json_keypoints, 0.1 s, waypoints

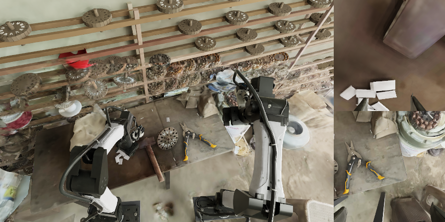R 271 -280 307, 47 -2 -88, -1 -100 2, 92. L 276 178 42, -1 0 -100, -64 -77 1, 45. Camera -102 0 912, 57 -2 -82, -6 -100 -2
{"right": {"points": [214.1, -277.9, 412.6, 271.1, -224.5, 305.7, 270.3, -336.3, 307.9]}, "left": {"points": [277.4, 178.2, 161.7, 255.0, 153.2, 42.0, 296.3, 203.0, 41.4]}}

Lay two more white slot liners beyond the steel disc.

{"right": {"points": [214.1, -277.9, 412.7, 271.1, -224.5, 305.8, 270.3, -336.3, 308.0]}, "left": {"points": [278.5, 181.9, 155.4, 256.0, 156.9, 35.7, 297.7, 206.8, 35.1]}}
